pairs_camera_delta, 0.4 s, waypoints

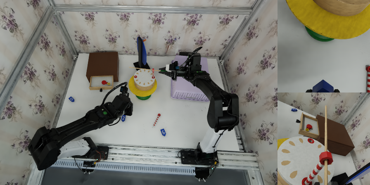R 128 -123 899, -95 -8 30, 10 -99 4, 11. L -52 69 900, 37 -17 91, 93 10 -36, 21. Camera 950, -1 -50 -86

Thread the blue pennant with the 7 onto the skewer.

R: position x=+2 y=+1 z=+2 rotation rx=+0.4 ry=-2.7 rz=+2.4 grip=-11 | L: position x=+8 y=-103 z=-42 rotation rx=+30.3 ry=+19.0 rz=+18.3 grip=-7
